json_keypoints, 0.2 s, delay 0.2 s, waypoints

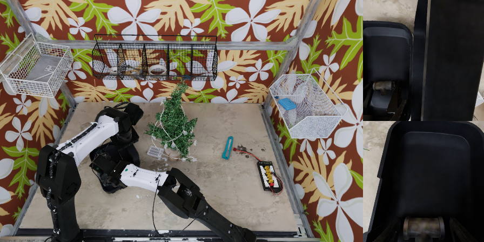R 309 240 20, 49 39 -78, 62 -78 0, 66. L 390 170 119, 23 19 -96, 58 -81 -2, 45. Camera -104 -75 877, 64 0 -77, 0 -100 0
{"right": {"points": [250.7, 193.9, 113.9, 282.2, 274.0, 19.9, 335.8, 206.5, 19.8]}, "left": {"points": [362.5, 147.3, 233.4, 408.7, 143.6, 118.0, 370.6, 196.6, 119.6]}}

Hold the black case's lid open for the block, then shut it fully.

{"right": {"points": [232.9, 179.5, 170.6, 261.7, 258.6, 74.8, 316.4, 191.8, 75.0]}, "left": {"points": [362.4, 147.3, 230.9, 406.1, 146.4, 115.0, 370.5, 195.7, 117.2]}}
